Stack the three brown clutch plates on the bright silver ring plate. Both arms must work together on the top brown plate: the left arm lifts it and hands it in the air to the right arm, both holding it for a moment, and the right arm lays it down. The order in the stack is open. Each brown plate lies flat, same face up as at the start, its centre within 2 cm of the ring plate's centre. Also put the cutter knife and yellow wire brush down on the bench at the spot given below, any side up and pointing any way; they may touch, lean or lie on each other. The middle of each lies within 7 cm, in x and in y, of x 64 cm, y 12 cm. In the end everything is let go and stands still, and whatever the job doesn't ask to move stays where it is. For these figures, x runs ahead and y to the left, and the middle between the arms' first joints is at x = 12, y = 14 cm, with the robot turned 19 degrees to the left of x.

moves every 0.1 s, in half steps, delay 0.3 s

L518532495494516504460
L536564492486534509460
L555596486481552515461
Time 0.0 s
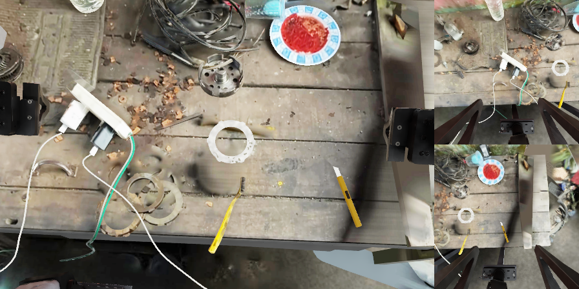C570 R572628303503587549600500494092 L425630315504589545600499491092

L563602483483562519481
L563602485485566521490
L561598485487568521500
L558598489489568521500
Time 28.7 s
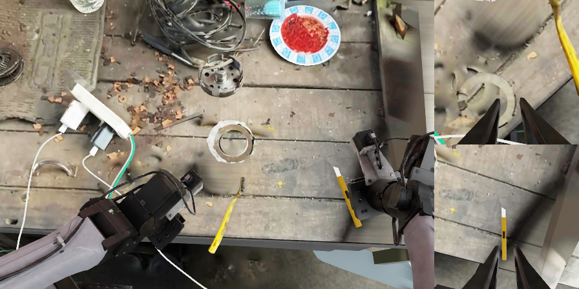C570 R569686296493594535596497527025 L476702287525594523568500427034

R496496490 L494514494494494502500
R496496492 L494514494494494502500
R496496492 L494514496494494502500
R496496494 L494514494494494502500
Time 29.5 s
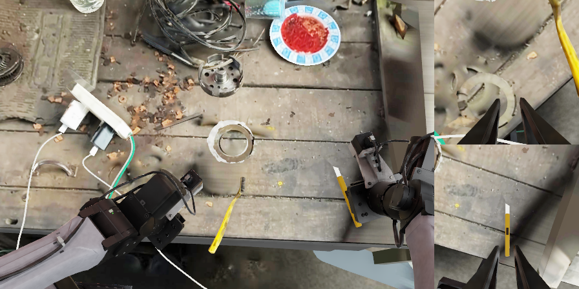C570 R568686294491594532596500528025 L476702287525594523568500427034

R498498496 L494514494494494502466
R498498496 L494514494494494502466
L494514494494494502487
L494514494494494502490
L494514494494494502490
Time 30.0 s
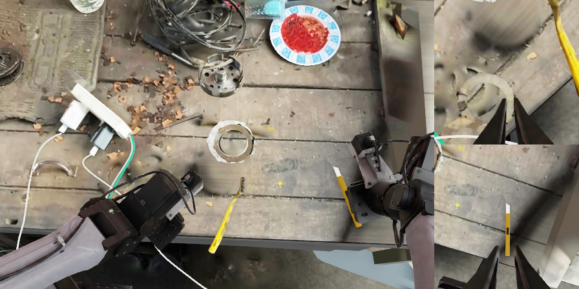C570 R568686294490594531596500528025 L477702287525594523568500427011

L494514494494494502490
L494514494494494502490
L494514494494494502490
L494514494494494502490
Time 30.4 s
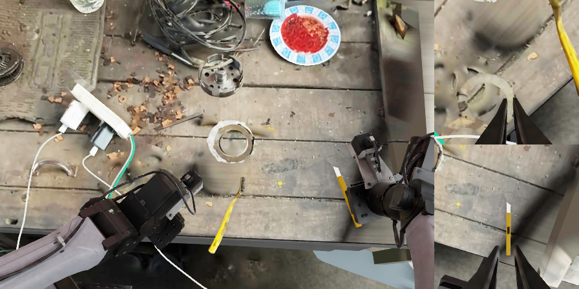C570 R568686293490595531596501529025 L477702287525594523569500427011

L494514494494494502490
L494514494494496502490
L494514494494496502490
L494514494494496502490
L494514494494496502490
L500506498494496502490
L506496502494496502490
L527484517494496502490
L547470532494496502490
L556430540
L558394539500498498490
L569396555
L575424565496500500490
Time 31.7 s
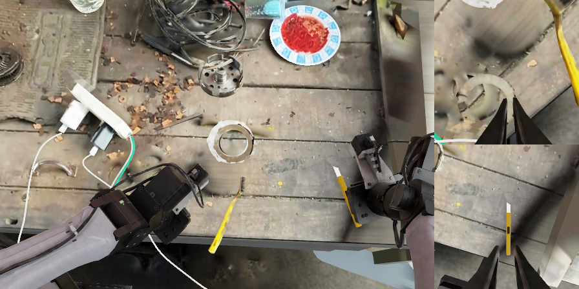C570 R568686293490595531596501528025 L481700291522595521569500427011

L579470577492500504490
L584492584492500504490
L590498592
L595494600498504498490
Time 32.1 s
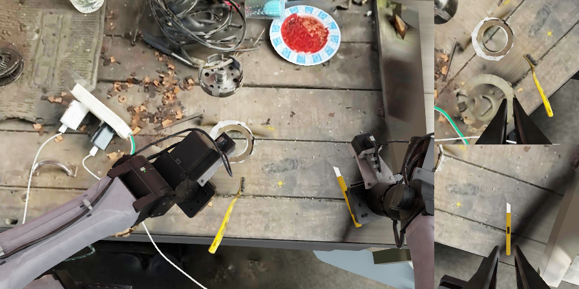C570 R568686293490595531596501528025 L495686302524594523568500427011

L576514583
L555538562
L525546531
L519540523
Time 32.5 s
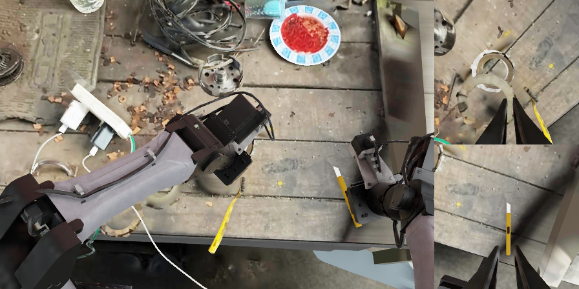C570 R568686293490595531596501528025 L510689317523595522568501426011

L519520523504502492490
L515518521504502492490
L509526514500502494490
L504530510
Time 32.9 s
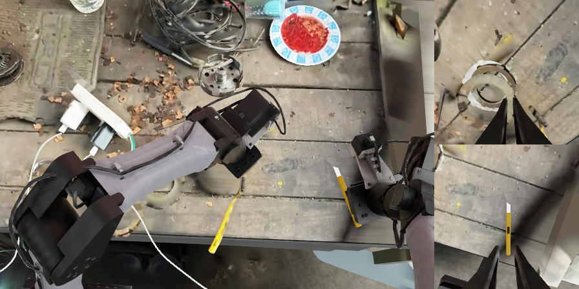C570 R568686293490595531596501528025 L512696319521596520567501426011

L502522508
L502512510
L504508510
L502506508
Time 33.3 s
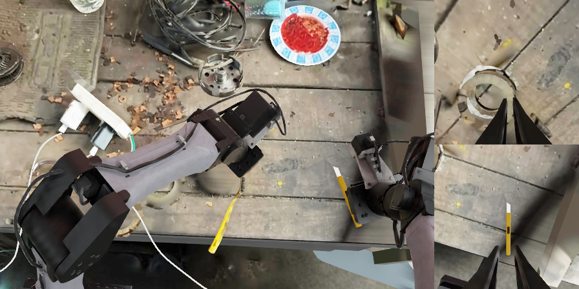C570 R568686293490595531596501528025 L513699319522595521567501425011

L502508508
L502508506
L502508506
L502508506
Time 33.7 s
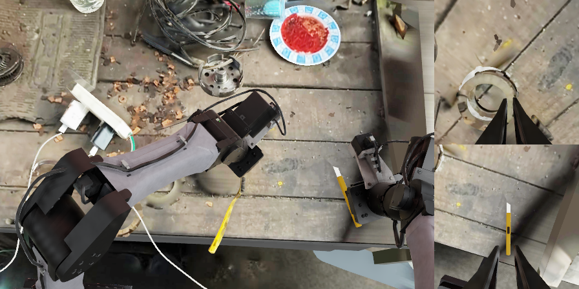C570 R568686293490595531596501529025 L513699320522595522567501425011

L502508506
L502508506
L502508506
L502504502
hold
L504498500
L504498500
hold
